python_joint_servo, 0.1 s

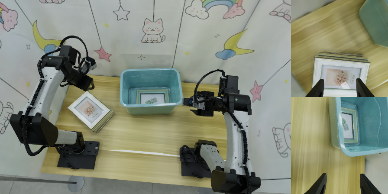R joints -4 54 64 -78 -31 -94, 184 -233 243, 34 50 -79, 92 0 40, 52. L joints -1 78 76 -75 13 24, 267 266 211, 22 -23 -95, -46 -88 11, 47. Camera -162 -40 955, 46 3 -89, 7 -100 1
right.servo_j([-0.063, 0.949, 1.115, -1.361, -0.548, -1.642])
right.gripper.move(0.052)
left.servo_j([-0.025, 1.364, 1.330, -1.302, 0.227, 0.419])
left.gripper.move(0.047)

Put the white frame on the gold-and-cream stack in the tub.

left.servo_j([0.148, 1.374, 1.261, -1.342, 0.271, 0.761])
left.gripper.move(0.049)
